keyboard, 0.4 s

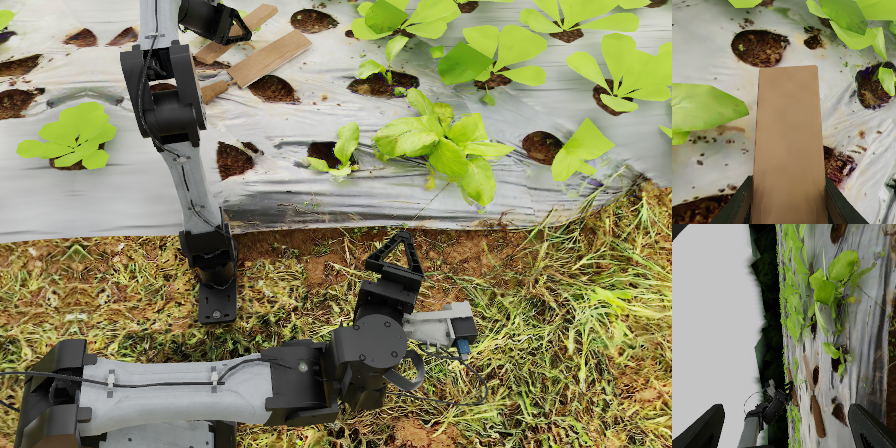R 80 604 380, 30 5 95, -6 100 -4, 92. L -191 645 935, 60 67 44, 71 -19 -68, 46. Camera 934, 0 81 59, 100 0 0

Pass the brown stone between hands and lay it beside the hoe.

R> d1 r1 s1 e1 x1 L> a74 f40 w8 i1 e1 j7 x45
